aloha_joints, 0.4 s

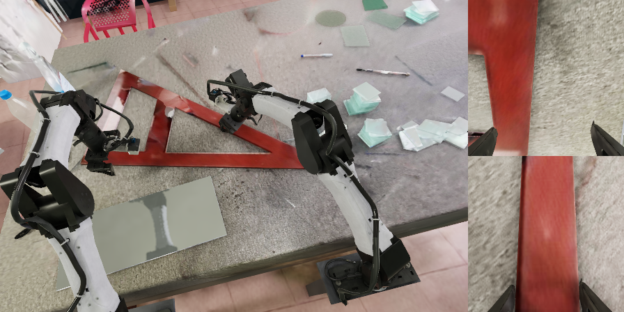R joints 20 148 125 -36 -13 -21, 566 -50 15, 39 40 -83, 71 -71 -1, 60. L joints 4 142 135 -84 0 104, 475 335 69, -2 1 -100, -99 16 2, 91. Camera -9 -13 700, 53 -4 -85, -21 -97 -9
[0.072, 2.484, 2.357, -1.474, 0.005, 1.806, 0.99, 0.349, 2.588, 2.183, -0.625, -0.234, -0.365, 0.66]

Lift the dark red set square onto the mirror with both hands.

[0.072, 2.484, 2.357, -1.474, 0.005, 1.806, 1.00, 0.364, 2.604, 2.203, -0.624, -0.283, -0.423, 0.22]
